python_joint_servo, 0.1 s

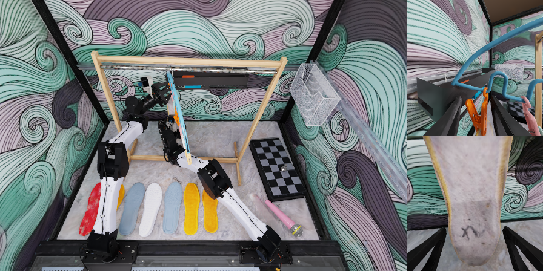R joints 43 162 135 30 47 2, 593 96 154, 100 -5 3, -5 -100 -6, 91. L joints -7 146 127 54 48 -27, 619 97 362, 45 -80 39, -87 -49 0, 47. Camera -129 -61 880, 65 0 -76, 0 -100 0
right.servo_j([0.755, 2.832, 2.359, 0.516, 0.815, 0.028])
right.gripper.move(0.091)
left.servo_j([-0.126, 2.544, 2.214, 0.935, 0.831, -0.478])
left.gripper.move(0.047)

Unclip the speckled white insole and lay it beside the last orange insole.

right.servo_j([0.753, 2.838, 2.361, 0.505, 0.815, 0.027])
right.gripper.move(0.092)
left.servo_j([-0.136, 2.560, 2.217, 0.904, 0.819, -0.476])
left.gripper.move(0.049)
